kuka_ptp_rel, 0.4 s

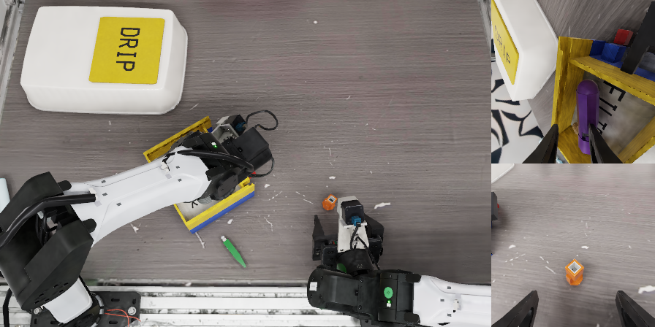R joints 81 58 11 -18 56 60, 158 -169 53, 86 10 -50, 13 -99 2, 78. L joints -53 104 69 -56 -44 -8, 282 124 89, 54 44 -72, -49 -53 -69, 34. Camera -8 -7 851, 33 1 -94, 0 -100 -2

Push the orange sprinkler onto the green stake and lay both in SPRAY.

R: GRIP(78.4)
L: PTP_REL {A1 -9.44, A2 -11.88, A3 -2.45, A4 -9.44, A5 8.52, A6 21.43}
L: GRIP(32.6)
